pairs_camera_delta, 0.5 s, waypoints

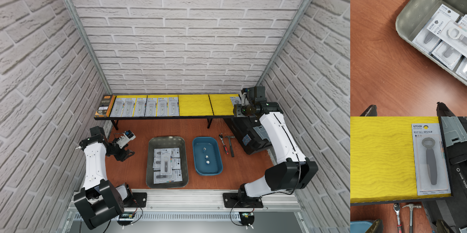R 365 -31 799, 5 -1 100, 100 -1 -5, 60. L -253 182 780, 45 23 87, 64 59 -49, 59. Camera 886, 1 -63 -78

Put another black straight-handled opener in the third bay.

R: position x=-80 y=+35 z=-17 rotation rx=-0.1 ry=-4.9 rz=+0.2 grip=-1 | L: rotation rx=+0.1 ry=-0.1 rz=+0.0 grip=-1
